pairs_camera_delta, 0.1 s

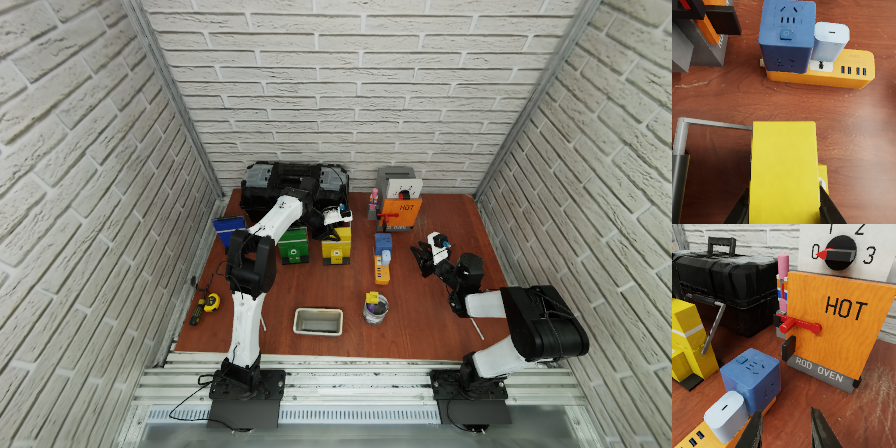R 268 76 885, -53 -56 64, 84 -43 33, 29. L 2 34 933, 64 45 62, 6 78 -62, 34. Camera 885, 1 -62 -78

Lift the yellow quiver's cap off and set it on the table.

R: position x=+0 y=+0 z=+0 grip=+1 | L: position x=+0 y=-4 z=-3 rotation rx=+0.0 ry=+0.1 rz=+0.0 grip=-34
